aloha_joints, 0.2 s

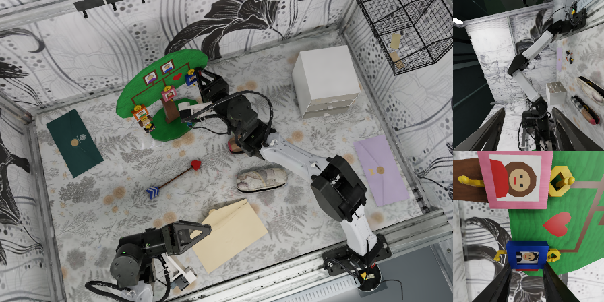R joints 30 127 95 34 10 -90, 582 -6 253, 94 33 2, -2 -1 100, 45. L joints -11 67 25 69 84 71, 184 100 278, -8 -100 2, 15 -3 -99, 70. Camera 116 69 1112, 27 -9 -96, -31 -95 0
[-0.188, 1.172, 0.429, 1.207, 1.468, 1.247, 0.76, 0.520, 2.215, 1.650, 0.586, 0.178, -1.569, 0.49]

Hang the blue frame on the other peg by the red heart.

[-0.161, 1.149, 0.418, 1.112, 1.461, 1.273, 0.56, 0.521, 2.217, 1.647, 0.586, 0.182, -1.569, 0.00]
